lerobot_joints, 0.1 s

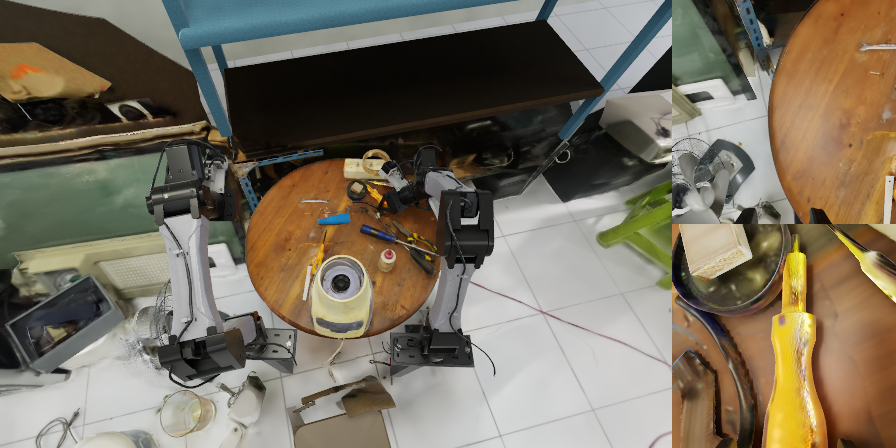R joints 2 120 80 -35 -30 -31, 430 -127 22, 20 51 -83, 63 -72 -29, 47. L joints 14 69 84 -76 8 13, 259 278 275, 49 0 -87, 0 -100 0, 26. Camera -138 6 958, 46 2 -89, 3 -100 -1
{"right_j1.pos": 1.8, "right_j2.pos": 119.7, "right_j3.pos": 79.7, "right_j4.pos": -34.9, "right_j5.pos": -29.6, "right_j6.pos": -31.4, "right_grip.pos": 52, "left_j1.pos": 14.5, "left_j2.pos": 68.6, "left_j3.pos": 84.2, "left_j4.pos": -76.4, "left_j5.pos": 7.6, "left_j6.pos": 12.6, "left_grip.pos": 28}

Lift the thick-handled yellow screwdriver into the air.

{"right_j1.pos": 1.8, "right_j2.pos": 119.6, "right_j3.pos": 79.6, "right_j4.pos": -34.5, "right_j5.pos": -28.9, "right_j6.pos": -31.0, "right_grip.pos": 51, "left_j1.pos": 14.5, "left_j2.pos": 68.6, "left_j3.pos": 84.2, "left_j4.pos": -76.4, "left_j5.pos": 7.6, "left_j6.pos": 12.6, "left_grip.pos": 29}
